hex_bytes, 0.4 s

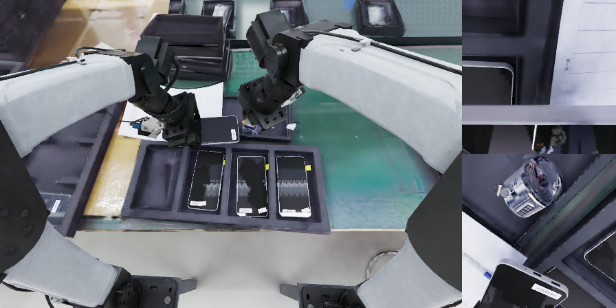R 31 419 323, -30 93 23, 48 35 -80, 11. L -100 457 321, 38 91 16, -8 -14 99, 76. Camera 551, -2 88 48, 100 3 0

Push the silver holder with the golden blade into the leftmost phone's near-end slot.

81E8368BF78D7F6820FFF8008008008008008005A3
